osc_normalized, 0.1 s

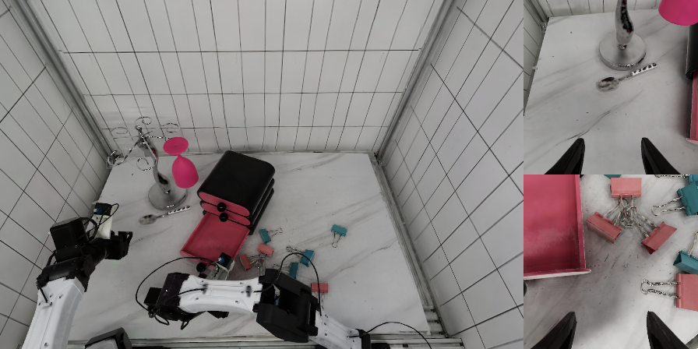R 161 48 69, 46 -34 -82, -52 -85 7, 65. L 294 349 156, 75 -7 -65, -9 -100 0, 54. Camera -115 -57 901, 65 -1 -76, -1 -100 0

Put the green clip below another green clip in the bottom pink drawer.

[-0.006, -0.142, 0.019, 0.089, 0.091, -0.105, -0.46, 0.000, 0.000, 0.000, 0.000, 0.000, 0.000, -0.21]
